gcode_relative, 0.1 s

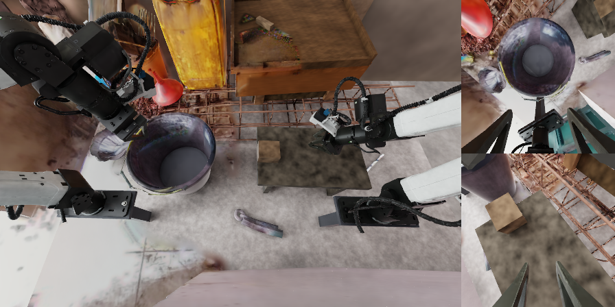R 247 -285 296, 30 54 -79, 85 -53 -5, 41. L 174 263 479, 15 -7 -99, -62 -78 -4, 80. Camera -88 -2 872, 43 3 -90, 3 -100 -1

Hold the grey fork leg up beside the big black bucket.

T1 G91 G1 X0.2 Y-5.9 Z-0.9 A-0.2 B0.0 C-1.5 S40.3
T2 G91 G1 X-3.5 Y-5.3 Z-4.9 A0.4 B0.4 C-1.2 S80.0
